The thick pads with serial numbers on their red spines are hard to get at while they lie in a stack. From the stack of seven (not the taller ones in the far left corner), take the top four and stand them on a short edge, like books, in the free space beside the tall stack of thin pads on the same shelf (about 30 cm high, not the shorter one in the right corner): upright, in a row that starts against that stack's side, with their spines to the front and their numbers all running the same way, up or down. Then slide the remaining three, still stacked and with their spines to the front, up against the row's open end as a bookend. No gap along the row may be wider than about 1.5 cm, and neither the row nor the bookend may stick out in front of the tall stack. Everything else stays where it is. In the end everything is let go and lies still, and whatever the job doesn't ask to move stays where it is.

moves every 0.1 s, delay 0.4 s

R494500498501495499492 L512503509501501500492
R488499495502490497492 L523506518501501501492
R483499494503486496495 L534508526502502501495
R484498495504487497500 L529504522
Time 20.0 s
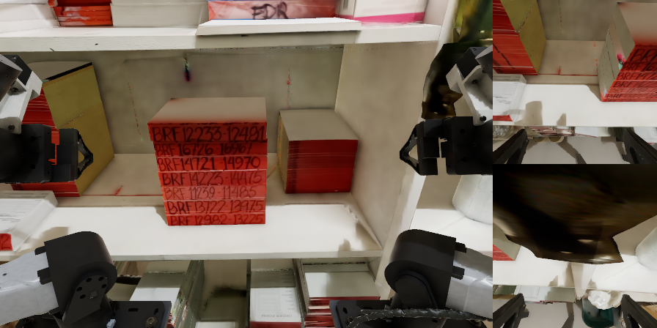C529 R567545340496557582600501504093 L434548341502553585600498499093

R479497497505484497491 L530502524504503500491
R475497498506482497491 L532503527505504499491
R473496498507481497495 L534506529505504501495
R468496501508479497491 L534505532506506500491
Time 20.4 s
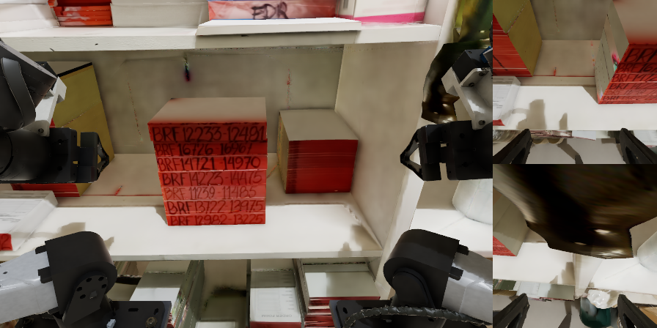C529 R565546338493557582600498510086 L440551346502554584600500498086

R464495504509478497491 L537501533508510499491
R462496510509479498487 L530499531509511498487
R462495514510481500491 L525496528510513498491
R463495519511484502487 L516494523511513498486
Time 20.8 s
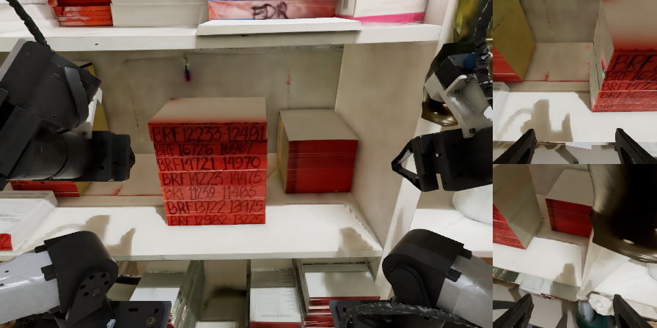C529 R559547337483556581597493525074 L449555354502552585600502497074

R465494521511487504491 L512492519511516498491
R467493524512490506487 L510490514513517498487
R468492526513491507491 L509488511513519499491
R469491528513493508486 L512489508514521499487
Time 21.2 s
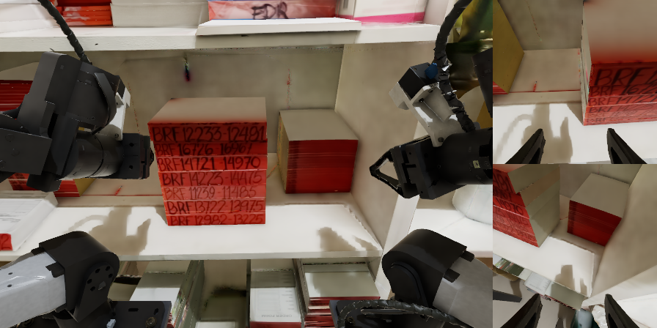C529 R550550340473554579591488539060 L453557361504549587600501494059

R471490529513495509491 L512488506514521500491
R472487530513497510487 L513487505514523500487
R473486532512498511491 L514485505515524500491
R474483533512499512487 L512484507515524499487
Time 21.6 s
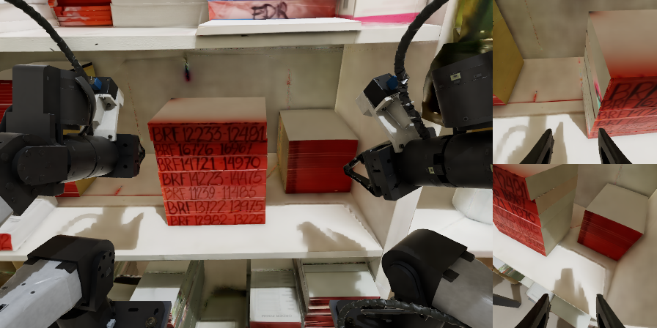C529 R541554348464549580587487547041 L449557366508541591600500491041

R475480533513499513491 L512485508514526499491
R476478533514499514487 L512485510513527499486
R477476532514499514491 L510483511514527500491
R478474531514498515490 L512482513515528500490
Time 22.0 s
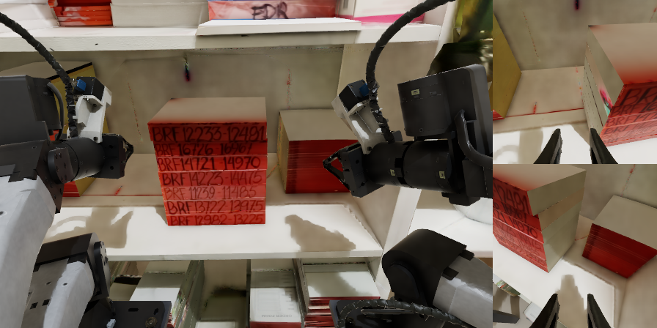C529 R535556355461543581587488548027 L446556367516533593599499484027

R478472530515497515494 L511481514515526501495
R478470528515496515500 L514481515515525501500
R479469524514495514500 L514481514514522502500
R481468518513495513500 L514480511513518503500
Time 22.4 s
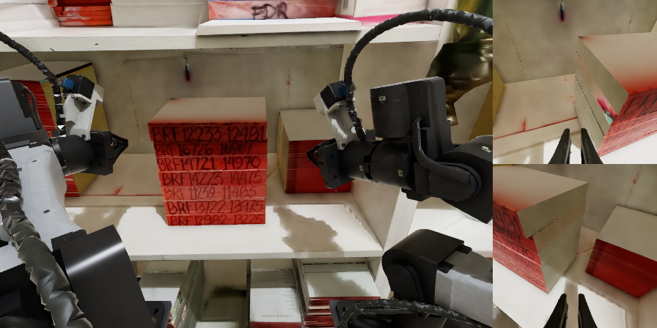C529 R528556366458535584588492547009 L445554372536525590593495464008

R484468514512495511500 L514481509512515504500
R486472510510495510500 L512480508510512504500
R488476508509496508500 L510482507509510503500
R490478507508497507500 L509484506507508502500
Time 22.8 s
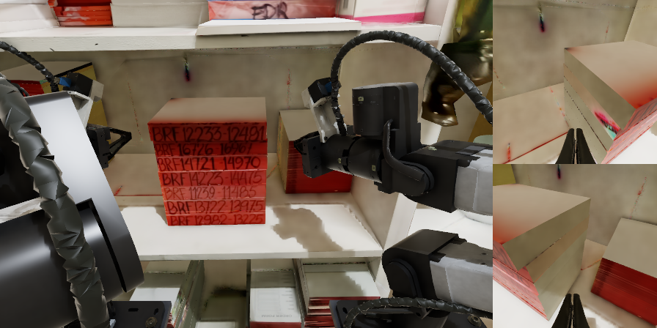C529 R523555373454527585587496549004 L447553376551518584586494449004

R491479506507497507500 L508487505506507501500
R491480506506497506500 L509487505505507500500
R491480506506497506500 L508487505504507500500
R492480504506497505500 L507488504504506500500
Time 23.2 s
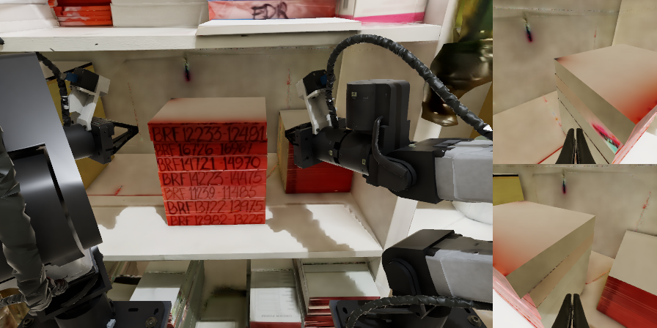C529 R519552377450520584586498551004 L449551379559514579580499440004

R494479503506498505500 L505488501504505501500
R496478501506498505500 L505490499504504500500
R497479501506498505500 L505490499503504500500
R497480501505499505500 L505490499503504500500
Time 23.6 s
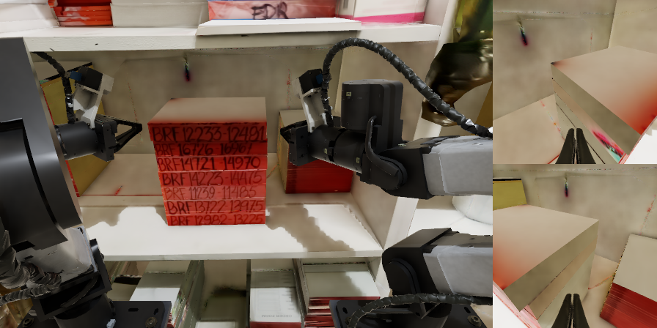C529 R517552378448519583585499553004 L450551381562513578578500438004

R498481501505499505500 L505492498502504500500
R498483501504499504500 L504493498502503500500
R499487501503499503500 L503495499
R500493500 L502498499
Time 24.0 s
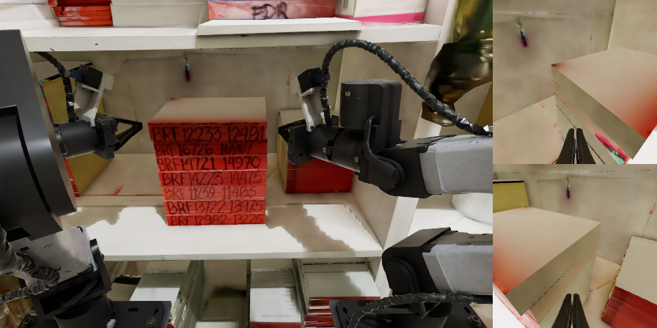C529 R517551378447517583584499554004 L450550381562513577578500437004

R500498500 L501498500
hold
R500502500
hold
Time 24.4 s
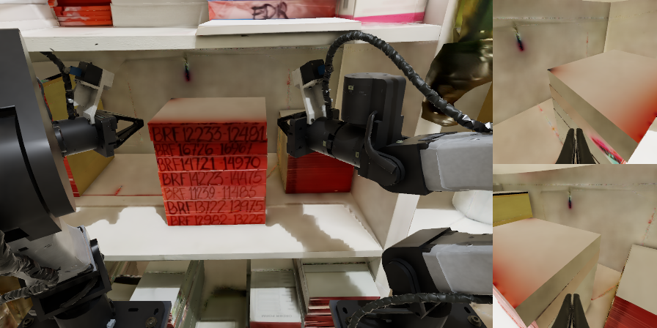C529 R516546379446512583584500555004 L451549381565511575576501435004

hold
hold
hold
hold
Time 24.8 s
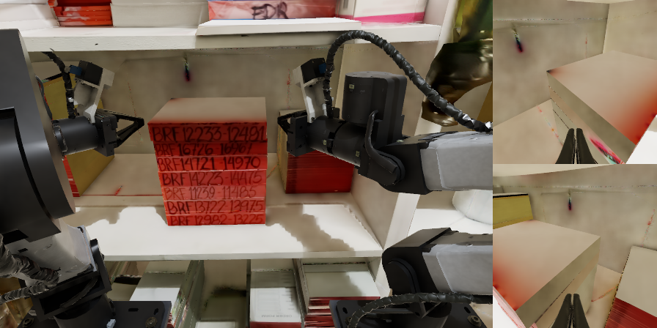C529 R516546379446512583584500555004 L451548381565511575576501435004

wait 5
R487503499500499500500 L512502497500501500500
R474505499500497501500 L524504495500502499500
R466502494500492502500 L530505490500506498500
R469496491502490503500 L527508487498508496500
R468489481503484504500 L526508482496514494500
R460488471502477504500 L534506475496521494500
R459487458502476505500 L533508467496523493500
R458489445501476504505 L532508460496524493500
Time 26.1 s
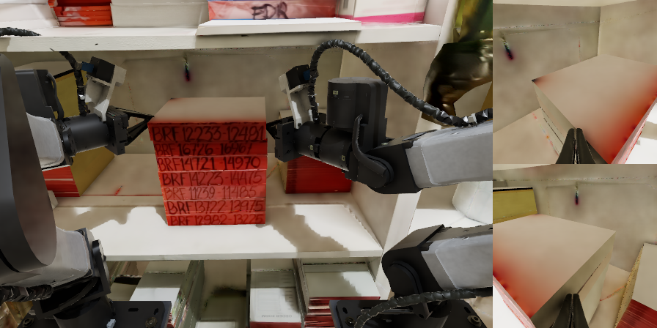C529 R511549379444515582583501556003 L457547380566510574574505433004

R458493437501477504505 L531507455497525492500
R461493434501478504505 L532506451497527491500
R466493447501480504505 L536507453497530491500
R473490459501484505505 L539506454497532491500
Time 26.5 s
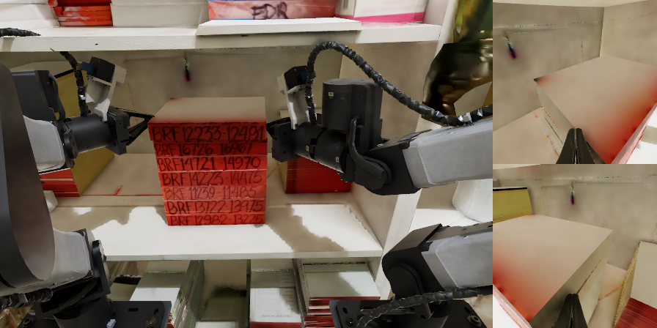C529 R510550378448515584585501553002 L457547379564509576576503435003

R487491481502493505505 L534508465497527493500
R497492493502499504505 L526509475497520494500
R511493499502502503505 L512509482497516494500
R525494501502505503500 L498510488497512495500
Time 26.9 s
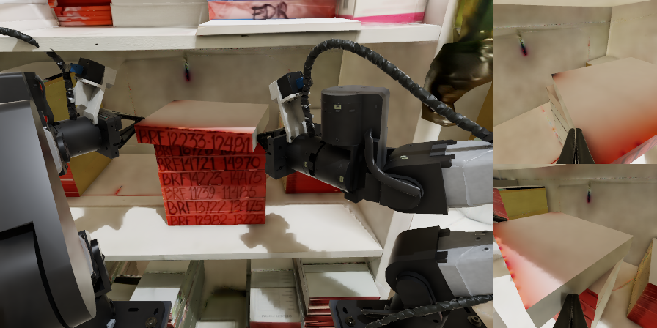C529 R506549364443515581582500557002 L454547376560510580580505440003

R535498504502508501500 L486508493497507497500
R538508515499511498500 L495507482503504499500
R534520524495511494500 L509505469509502502500
R525530527492509490500 L521505460512502503500
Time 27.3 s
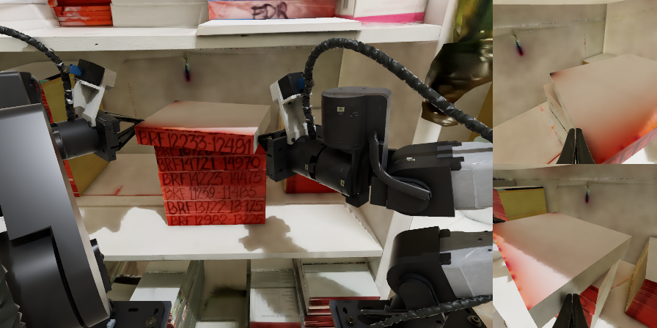C529 R507548363444514582583501556003 L454547374563511577577505436003

R523526526492508492500 L522503467510500506500
R522520525493507493500 L519502477506498507500
R520514521494506495500 L517504484502498505500
R522507521495507496500 L519503487502498508505
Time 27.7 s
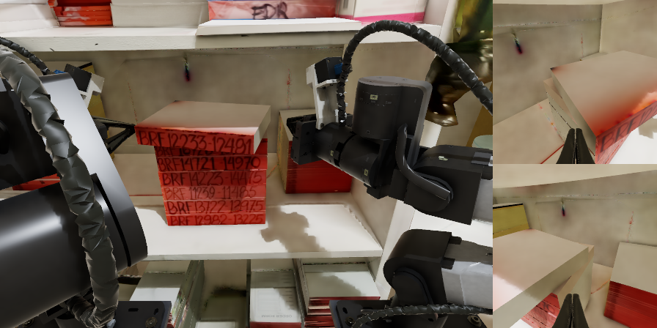C529 R522545370460510591591503540003 L453547368563508577576514436003

R522501522496508497500 L518502491503495511505
R515499515498505498500 L517498495505494516508
R507500508 L515495498508492518507
R499498501 L509495504508491519511
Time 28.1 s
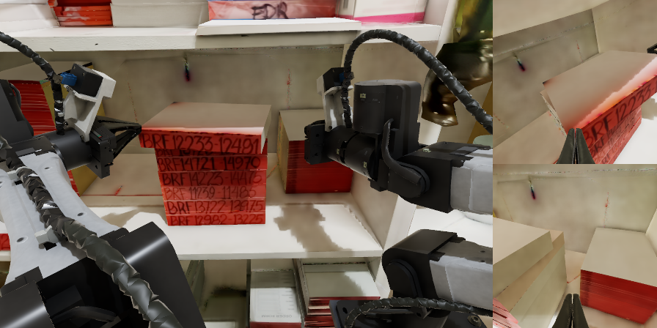C529 R530551377470519593595501530003 L458545362560507580575529441003

R497497500 L504497508509489520508
R498497500 L499498512510487521511
R499497500 L496498514511486522507
R499497500 L494498514512484523511
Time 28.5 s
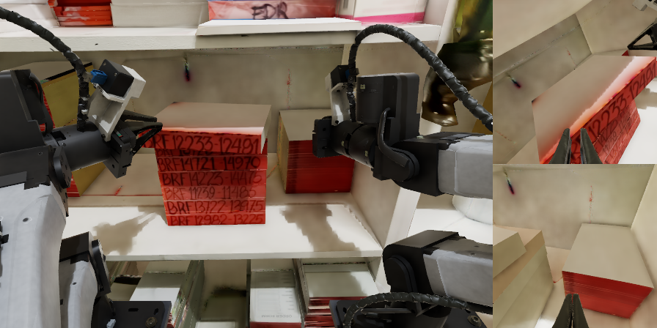C529 R535551382477524594597501524003 L469541357563508577565550442015

R499498500 L493497515513484523508
R500498500 L493497514513483523511
L491497515514482523507
L491494514515481522511
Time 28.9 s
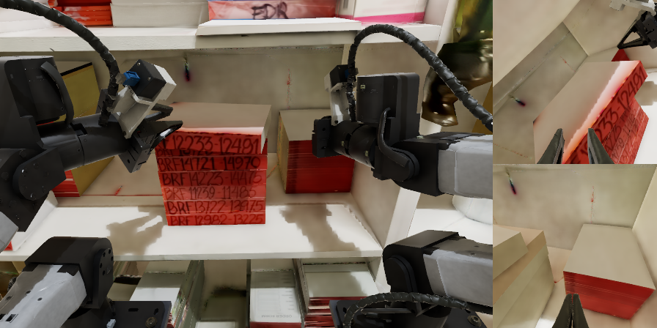C529 R535551382476523594597501524003 L474539356563509577555565448027

L491492513516481521508
L491491511516480520511
L491491510516479518507
L492493509515477516511
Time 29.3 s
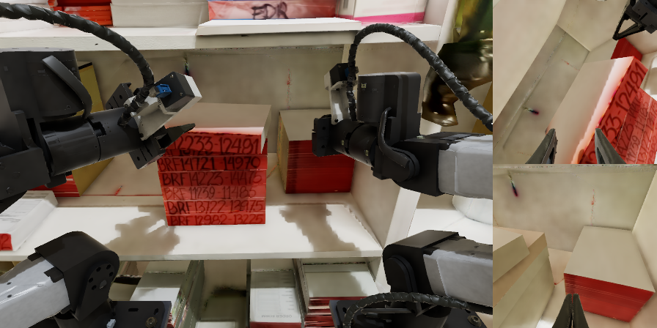C529 R535550382476522595597500525003 L478538356559511580541581458040

L493497508514475514508
L498508505511474514511
L501515502509473513507
L504520501507474511500
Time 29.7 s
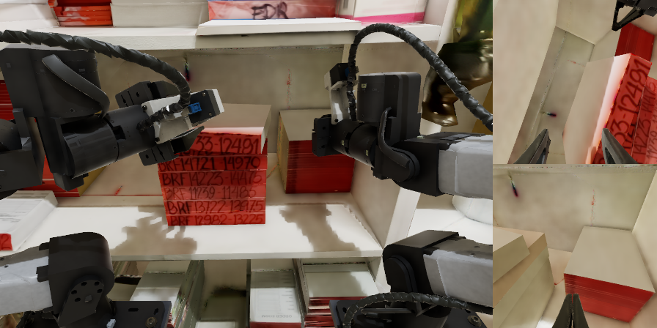C529 R535550382476522595597500525003 L481536356552509585527592474053

L502520501506475508500
L499516501505479505500
L497513502504484503500
L496512503502488502500
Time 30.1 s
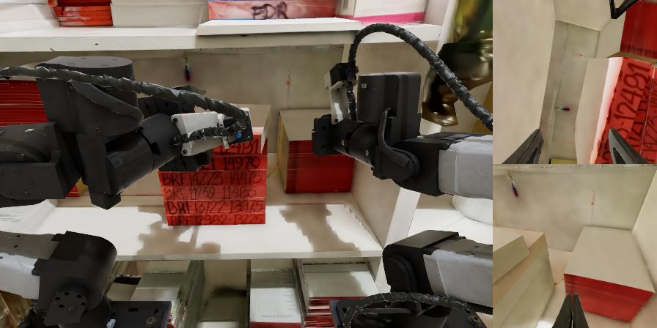C529 R535550382476522595597500525003 L486539355539506592515598487065

L497513504502490503500
L498514503501493504500
L498515502501494505500
L498513502501495504500
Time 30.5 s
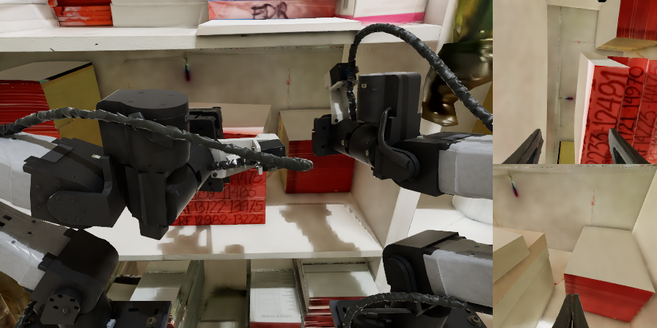C529 R535550382476522595597500525003 L490544355524504597507600494065

L498514502501495505500
L499516502501495506500
L497514502501496506500
L496511502501496504500
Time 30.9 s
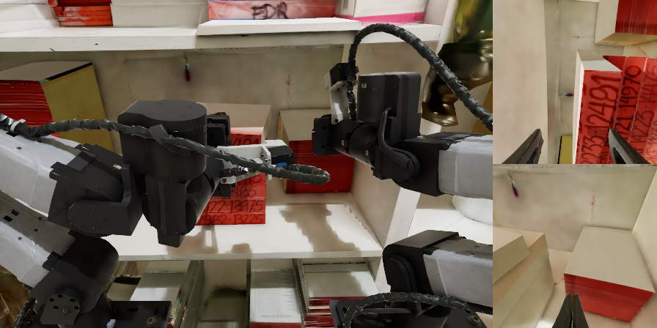C529 R535550382476522595597500525003 L491547355519504598506600495065

L494509502500497503500
L493507502500497503500
L493507502500497503500
L493507502500497503500
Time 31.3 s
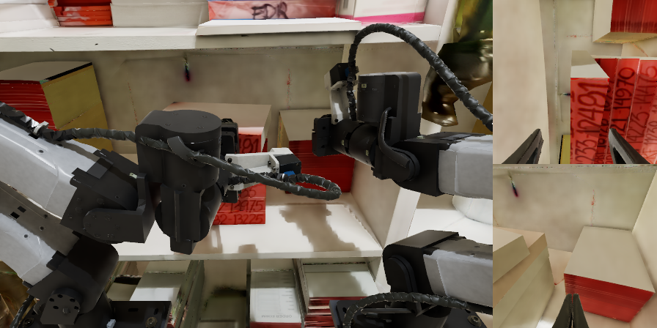C529 R535550382476522595597500525003 L493549355517504598502600496065

L495507501500498503500
L496506501
L497504500
L498502500
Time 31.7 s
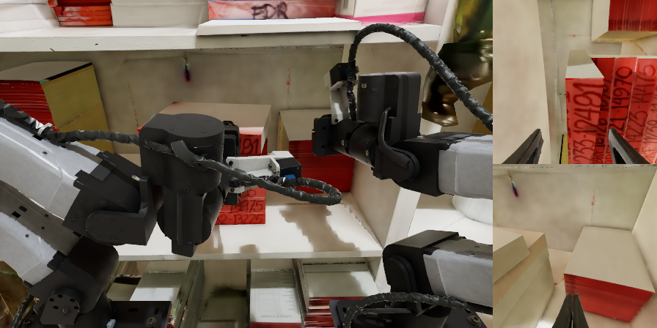C529 R535550382476522595597500525003 L492550355516504599501600496065

hold
hold
hold
hold
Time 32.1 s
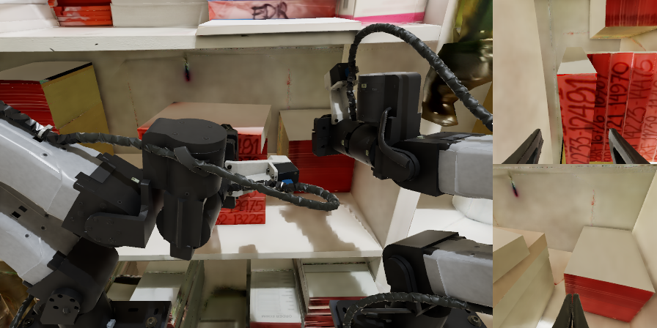C529 R535550382476522595597500525003 L491551355515504599498600496065

L502500512501495499500
L503500524501491499500
L504498531502489499500
L507495529502491499500
L510488521502495495500
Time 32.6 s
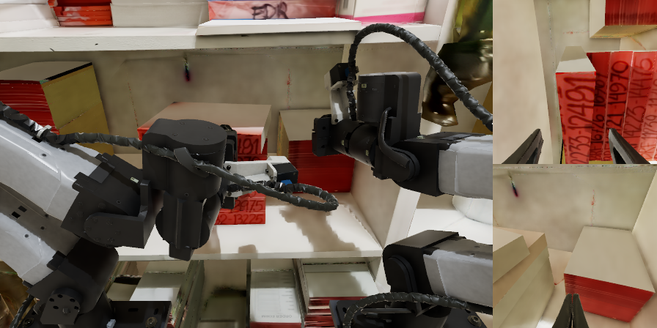C529 R535550382476522595597500525003 L491551356515504599499600496065

L510483516503497493500
L510485509502500493460
L508489506502501495460
L507490503501502496460
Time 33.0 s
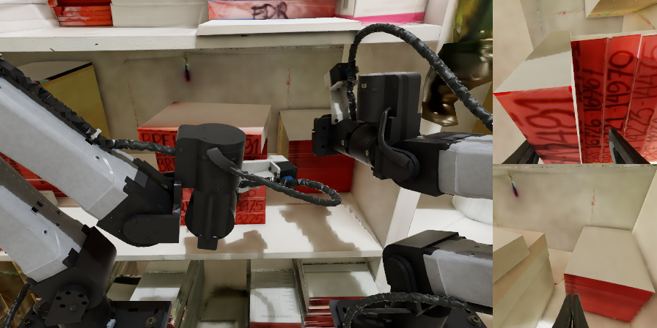C529 R535550382476522595597500525003 L489555365499504600493600496065

L506497502500502501466
L506497502500503501466
L506497502500503501466
L504487501501503501490
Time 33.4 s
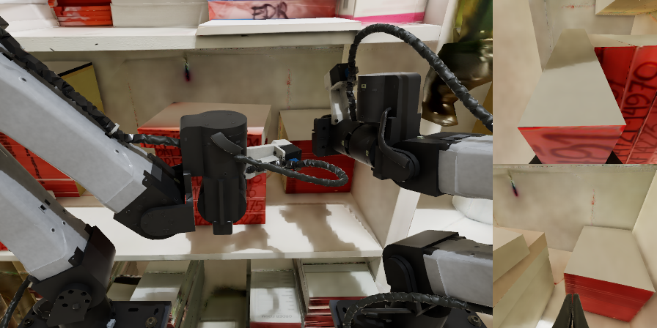C529 R535551382476522594597500525003 L490552367496502600500600498034

L502477500502503501490
L501472499503503500490
L501467498504502499490
L501470499504501496490
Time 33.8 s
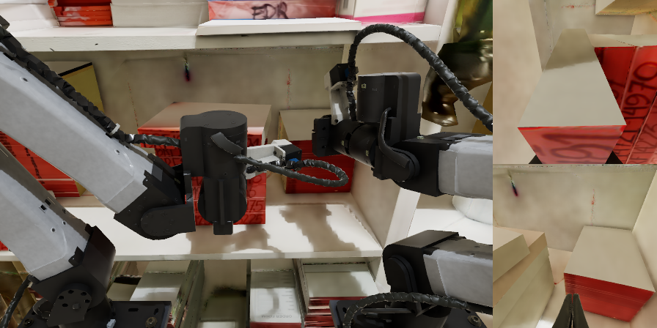C529 R535551382476522594597500525003 L490552367496502600500600498034

L500472499503500493490
L500473499503500491490
L500473499503499490490
L501474499503499490490
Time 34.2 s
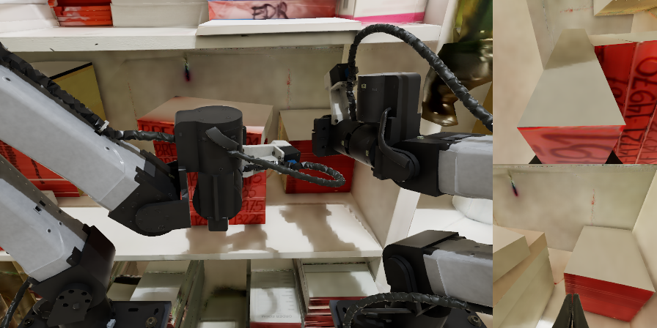C529 R535551382476522594597500525003 L490551367499502600492600498034

L501474499503499490490
L500475499503499489490
L499480499503499490490
L498487499502499491490
